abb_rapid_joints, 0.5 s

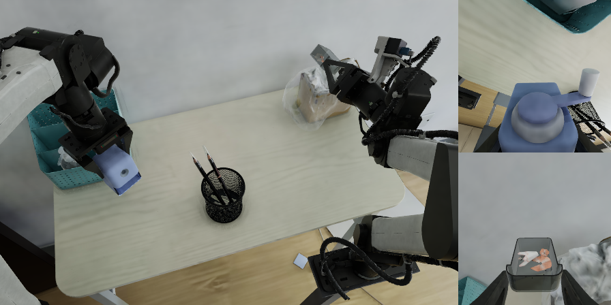R joints -21 71 21 44 -34 34, 361 -348 210, 97 23 -8, 14 -79 -60, 55. L joints -28 104 96 -88 11 -62, 259 137 170, -19 -11 -98, 57 -82 -1, 57. Camera -122 2 740, 52 -13 -84, -23 -97 0
T_ROB_R: MoveAbsJ [-21.3,71.2,21.3,44.0,-34.5,33.9], vmax, fine, tool0;
T_ROB_R: g_MoveTo 55.0;
T_ROB_L: MoveAbsJ [-28.0,104.2,95.8,-87.9,10.6,-62.1], vmax, fine, tool0;
T_ROB_L: g_MoveTo 56.6;

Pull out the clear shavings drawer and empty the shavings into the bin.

T_ROB_R: MoveAbsJ [-26.5,82.3,20.9,61.1,-43.6,94.8], vmax, fine, tool0;
T_ROB_R: g_MoveTo 43.7;
T_ROB_L: g_MoveTo 45.4;
